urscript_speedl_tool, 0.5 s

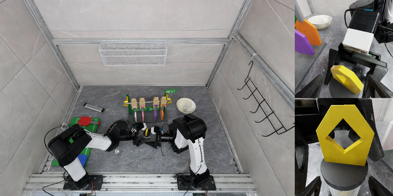R -2 850 380, -98 17 11, 12 0 99, 79. L -8 799 380, 90 35 27, 29 0 -96, 75. Camera 890, 0 77 64, 100 0 0

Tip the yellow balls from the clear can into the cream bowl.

speedl(in_tool([-0.001, 0.001, 0.001, 0.00, 0.00, 0.01]), a=5) # right
rq_move(203) # right
speedl(in_tool([0.000, -0.001, 0.000, 0.00, 0.00, 0.00]), a=5) # left
rq_move(214) # left
